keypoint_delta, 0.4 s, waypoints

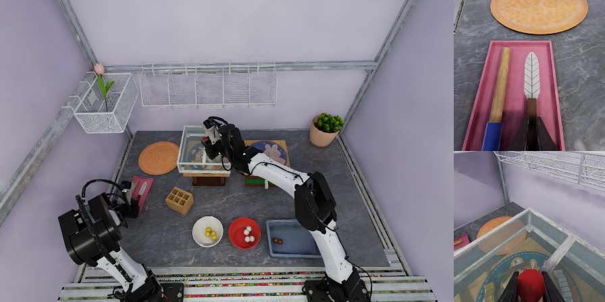R -93 666 613, -65 36 67, 71 -1 70, 24. L -398 868 454, 12 63 77, 99 -2 -14, 9. Camera 887, -1 77 64, 100 1 0

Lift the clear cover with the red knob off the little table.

R509411497507483514486483494 L500500500491500501509500499
